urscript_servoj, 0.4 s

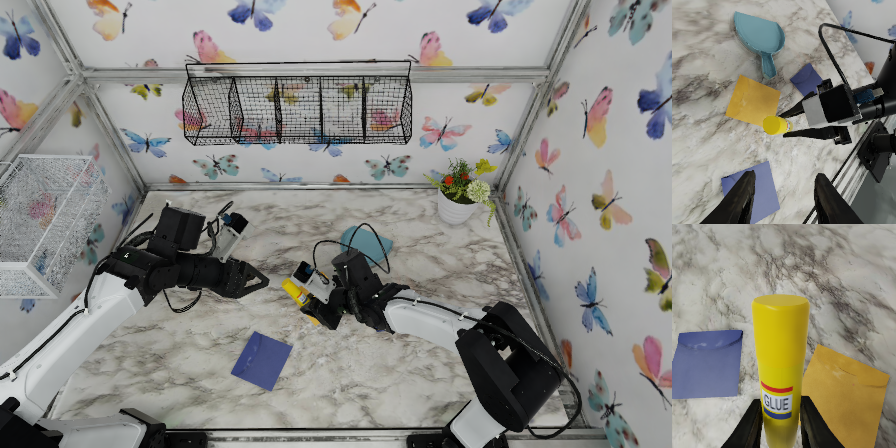R joints 37 91 49 -2 -22 -17, 277 6 106, 27 71 -64, 92 -40 -5, 24. L joints -22 74 66 -44 32 -5, 267 100 231, 29 -68 -67, -57 -69 46, 40. Camera -126 -58 876, 64 0 -77, 0 -100 0
servoj([0.6397, 1.5927, 0.8528, -0.0367, -0.3884, -0.3011]) # right
rq_move(188) # right
servoj([-0.3798, 1.2888, 1.1549, -0.7700, 0.5658, -0.0913]) # left
rq_move(145) # left

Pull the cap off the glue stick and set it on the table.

servoj([0.6134, 1.5779, 0.7871, 0.1548, -0.4901, -0.3174]) # right
rq_move(255) # right
servoj([-0.4155, 1.3306, 1.1257, -0.6648, 0.5275, -0.1395]) # left
rq_move(144) # left
